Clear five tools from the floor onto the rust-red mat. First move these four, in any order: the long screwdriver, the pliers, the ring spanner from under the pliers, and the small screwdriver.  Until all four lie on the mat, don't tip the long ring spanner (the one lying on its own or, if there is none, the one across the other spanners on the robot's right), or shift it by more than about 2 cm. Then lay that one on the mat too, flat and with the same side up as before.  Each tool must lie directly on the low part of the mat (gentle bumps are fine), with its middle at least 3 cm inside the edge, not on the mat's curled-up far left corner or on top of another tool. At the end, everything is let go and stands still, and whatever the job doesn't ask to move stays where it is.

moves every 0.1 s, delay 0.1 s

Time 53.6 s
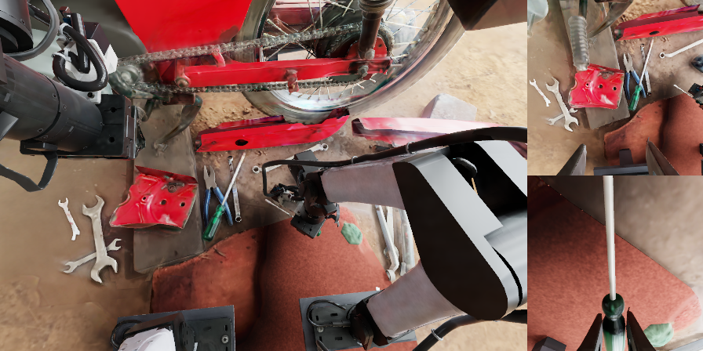C564 R537661292506600496559500581019 L453578299500592539600500502047

R506500488502520501500 L513536502492504503500
R506500488502520501500 L513537502492504502500
R506500488502521500500 L513539503491503502500
R506500488502521500500 L513540503491503502500
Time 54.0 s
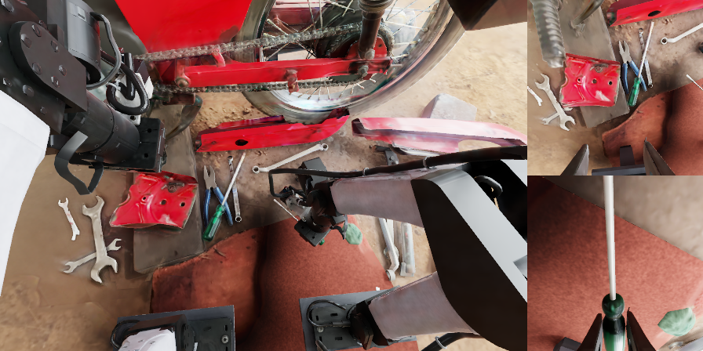C564 R539660286504600496574499567019 L458593300500596528600501495044

R506500488502521500500 L513539504491503503500
R507501488502521501500 L513539503491503503500
R507501488501521501500 L513539503491503503500
R507502488501521501500 L513540503491504502500
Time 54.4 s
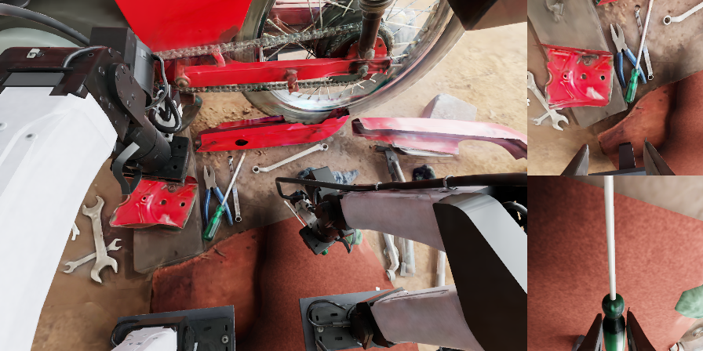C564 R542660281503600497584499554019 L462605301500598518600502490044

R506503488501521500500 L514540503491504502500
R506504487501520500500 L514540502490504502500
R506507488502521500500 L514540502490504502500
R506509489502521500500 L514540502491504502500
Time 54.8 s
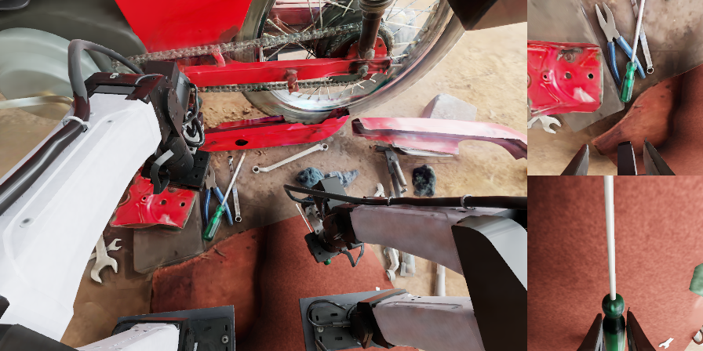C564 R544661276502600497592499538019 L467618301499600506599502485044

R506510489501521500500 L514540502491504502500
R505513490500520500500 L513540502491504503500
R504515493500519500500 L512541503491504503500
R504518492499519500500 L511541502491504503500
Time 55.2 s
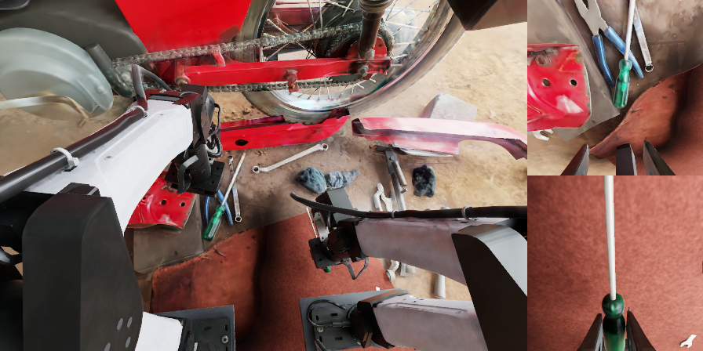C564 R545664273500600500598500521019 L472632302498600495598501479044

R504520490497514499500 L509542502490504502500
R503520490497509499500 L507540503491504502500
R502518492497506499500 L506536505492504502500
R502514492497504499500 L506525509496504501500
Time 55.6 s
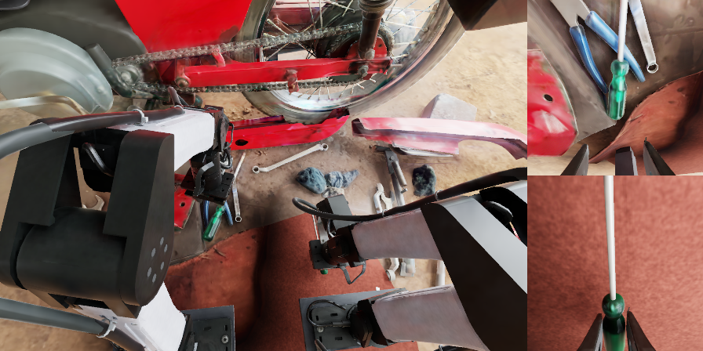C564 R546669272499600501600500509019 L474647301495598481597500476044

R502511493497503499500 L505518514500503500500
R502509495498503499500 L504514516503503500500
R502508495498503499500 L504513515503503500500
R502507495498503498500 L504512513502503500500
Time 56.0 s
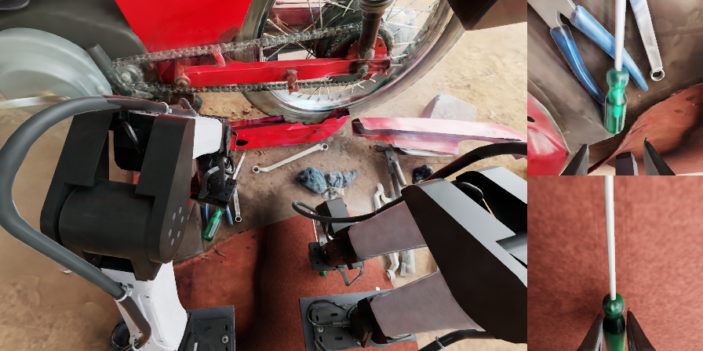C564 R546672272499600501600501508019 L475655301495597477597500475044

R502507495498502498500 L503510512502503500500
R502507496498502498500 L503508512503502500500
R503506496498502498500 L503507513503502500500
R502506496498502498500 L503507511502502500500
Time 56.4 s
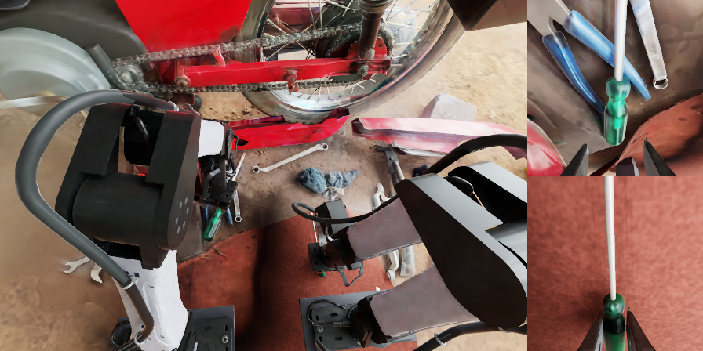C564 R546673271499600500600501508019 L475658302494597477597499474044

R502506496498502498500 L503508511
R502506496498502498500 L503505512503502500500
R502505496 L503502512503502500500
R502504496 L503500512503502500500
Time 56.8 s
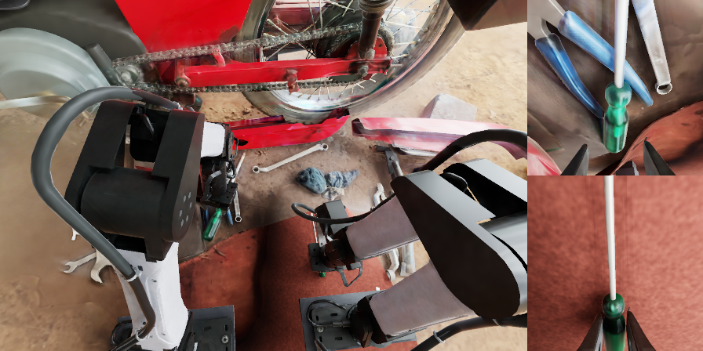C564 R546673271499600500600501507019 L475660302494597476597499474044

R502504496 L503500512503502500500
R502504497 L503500512503502500500
R503503497 L503500512503502500500
R502503497 L503499509503502500500
